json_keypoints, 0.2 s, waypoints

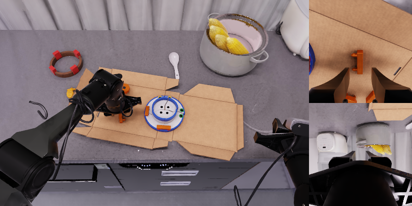R 229 -346 201, 90 -19 -40, 22 98 2, 20. L 360 111 53, 18 3 -98, -16 99 0, 35. Camera -8 -2 711, 52 -2 -85, -3 -100 0
{"right": {"points": [121.5, -323.0, 249.5, 224.6, -365.6, 201.0, 233.3, -326.5, 201.7]}, "left": {"points": [339.0, 108.2, 171.4, 355.8, 138.4, 53.3, 364.8, 84.5, 53.5]}}

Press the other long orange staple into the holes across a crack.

{"right": {"points": [121.4, -321.9, 250.0, 224.6, -364.6, 202.1, 233.1, -326.2, 202.2]}, "left": {"points": [342.7, 109.8, 160.6, 360.3, 139.2, 42.5, 369.1, 85.6, 42.9]}}
